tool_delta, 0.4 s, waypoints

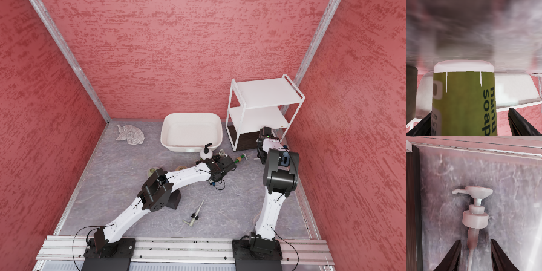R 355 873 547, 34 92 21, 20 15 -97, 36. L 7 836 521, -28 53 80, -95 -1 -32, 81. Camera 898, 0 77 64, 100 0 0

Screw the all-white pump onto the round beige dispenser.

R504497508502501501499 L494500459501500501501
